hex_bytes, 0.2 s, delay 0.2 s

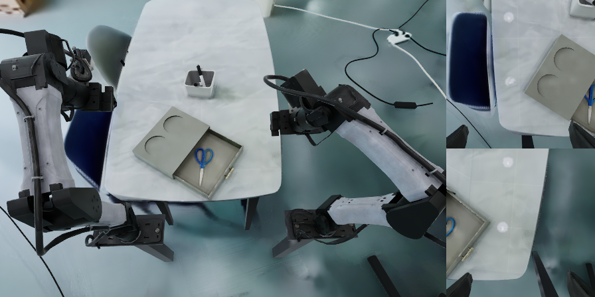R 194 614 419, -7 89 45, 99 3 11, 88. L -338 547 442, 1 89 46, 100 -1 1, 92. Camera 853, 1 87 49, 100 -1 0

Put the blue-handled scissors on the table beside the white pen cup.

6DD5A08E77FA82482E3A0800800800800800800000
